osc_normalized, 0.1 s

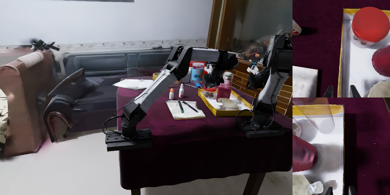R 236 -415 122, 63 1 -78, -11 -99 -10, 21. L 276 -181 127, 62 -10 -78, -9 -99 5, 23. Camera -588 315 458, 91 -12 -40, -13 -99 0

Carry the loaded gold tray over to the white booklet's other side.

[0.000, 0.000, 0.000, 0.000, 0.000, 0.000, 0.52, -0.002, -0.001, -0.003, 0.000, 0.000, 0.000, 0.52]
